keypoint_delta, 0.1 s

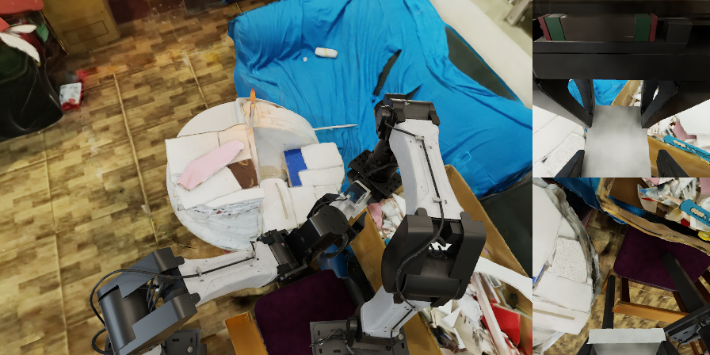R 208 705 312, -13 98 -13, 67 -1 -74, 44. L 181 706 281, 66 42 63, 69 1 -73, 56. Camera 1044, -1 89 45, 100 1 0

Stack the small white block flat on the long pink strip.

R500500500529499467471500531 L499500501471500530530500468
